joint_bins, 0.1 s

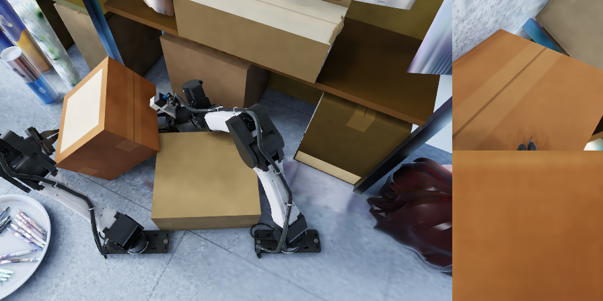R joints 35 129 85 14 -58 -25, 366 202 119, -11 96 -25, 99 11 -1, 65. L joints 60 140 111 -93 74 -12, 340 496 117, 75 -61 -25, 58 44 69, 0. Camera -171 -35 890, 49 -1 -87, -1 -100 1

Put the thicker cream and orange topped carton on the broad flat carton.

128 128 129 125 128 127 179 128 129 129 126 128 129 0
